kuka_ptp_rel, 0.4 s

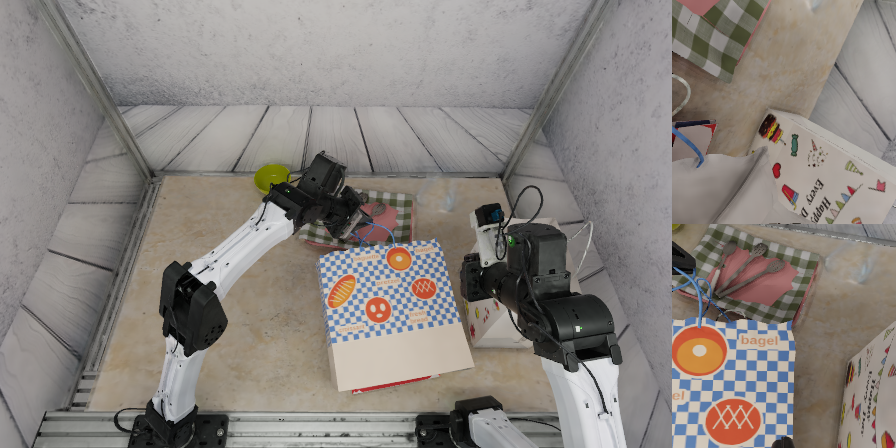R joints 9 57 86 -72 -2 -2, 234 -263 360, 72 15 -68, 21 -98 0, 0. L joints -38 123 120 -43 24 -79, 409 -97 240, 25 -71 -66, 41 -54 74, 4. Camera -102 -17 959, 57 -1 -82, 0 -100 1

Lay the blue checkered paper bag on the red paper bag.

L: PTP_REL {A1 1.36, A2 3.80, A3 -1.58, A4 2.50, A5 3.01, A6 -1.63}
L: GRIP(0.2)
